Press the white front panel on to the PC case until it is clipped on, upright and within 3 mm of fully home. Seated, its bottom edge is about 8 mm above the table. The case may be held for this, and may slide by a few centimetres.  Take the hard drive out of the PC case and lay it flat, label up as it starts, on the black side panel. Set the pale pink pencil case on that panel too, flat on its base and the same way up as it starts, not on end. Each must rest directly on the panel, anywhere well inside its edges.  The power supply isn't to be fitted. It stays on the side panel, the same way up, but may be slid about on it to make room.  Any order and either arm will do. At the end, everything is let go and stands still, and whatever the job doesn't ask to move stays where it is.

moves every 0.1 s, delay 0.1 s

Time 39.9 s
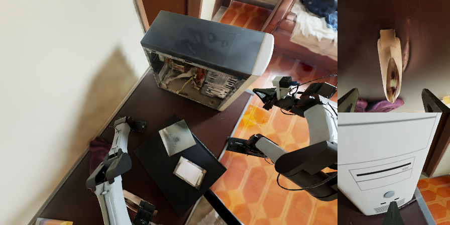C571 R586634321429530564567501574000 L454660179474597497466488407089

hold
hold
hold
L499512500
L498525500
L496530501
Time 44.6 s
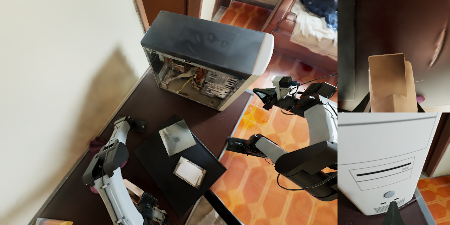C571 R586634321429530564567501574000 L456663194471596504452490413041

L519505534499512499500
L518506536499513500500
L520506543500514500500
L518506533500511500500
L518507534499512499500
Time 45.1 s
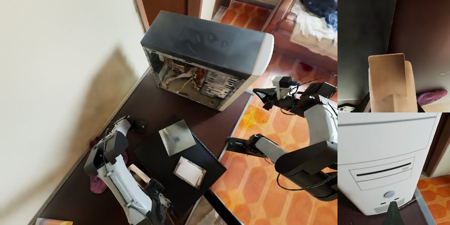C571 R586634321429530564567501574000 L463663208471596507441488420041

L517510537499514499500
L519510545499515500500
L516508535500512500500
L511517525500509500500
L507528517500507500500
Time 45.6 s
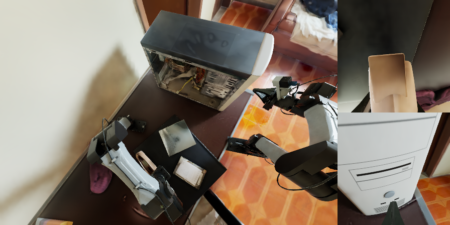C571 R586634321429530564567501574000 L469664220474596508431487429041

L502528514501505501500
L501522513503502502500
L501518510502501501500
L502519508
L501516509503500502500
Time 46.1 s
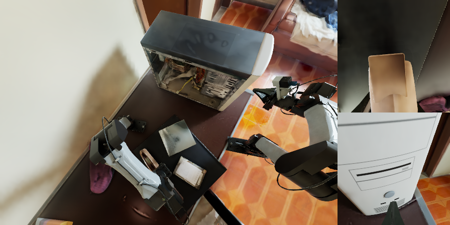C571 R586634321429530564567501574000 L469670222475597507427486433041

L501513509503500502500
L501512509503500502526
L501512509503500502526
L501512509503499502514
L501512509503499502500
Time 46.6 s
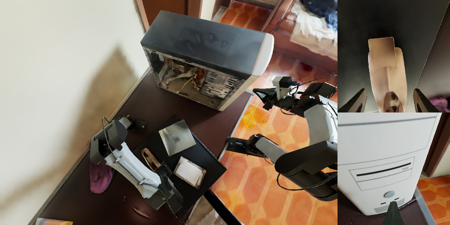C571 R586634321429530564567501574000 L469671222475597507427486434066

L500511508503500502500
L500509505503500501500
L501496502
L502484501
L505472498
